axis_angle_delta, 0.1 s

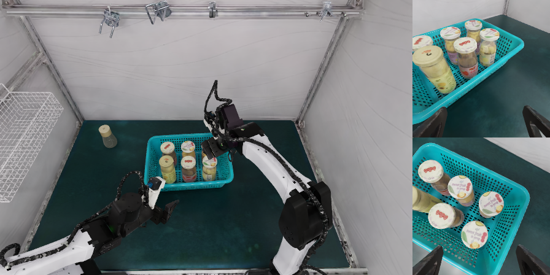R 404 -94 228, 50 32 -81, 53 -85 -1, 84. L 239 75 161, 72 -56 -42, -60 -80 3, 85. Camera -127 -50 895, 65 -2 -76, -1 -100 1

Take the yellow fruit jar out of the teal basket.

right position: -0.1 1.6 -0.1; rotation: -0.39 0.37 0.84 2.8; gripper: 8.4
left position: -1.4 -3.6 -0.1; rotation: -0.34 -0.33 -0.88 12.0; gripper: 8.4
